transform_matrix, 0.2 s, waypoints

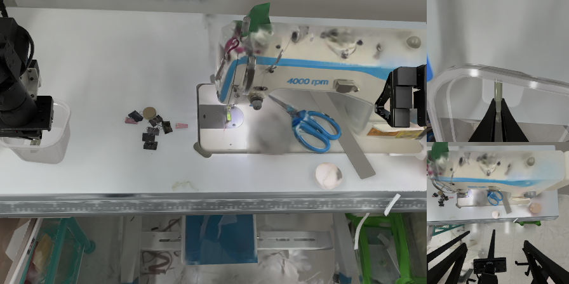R 277 -300 320, 46 -1 -89, -1 -100 0, 93. L 402 267 44, 11 3 -99, 5 -100 -2, 10. Camera 5 2 691, 51 -10 -86, -4 -100 9
right matrix: 0.885 -0.012 0.465 0.277 -0.010 -1.000 -0.007 -0.300 0.465 0.002 -0.885 0.320; gripper: 0.093
left matrix: 0.993 0.054 0.108 0.402 0.052 -0.998 0.027 0.267 0.109 -0.021 -0.994 0.044; gripper: 0.010

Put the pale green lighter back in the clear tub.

left matrix: 0.992 0.038 0.120 0.402 0.038 -0.999 0.007 0.260 0.120 -0.002 -0.993 0.039; gripper: 0.023
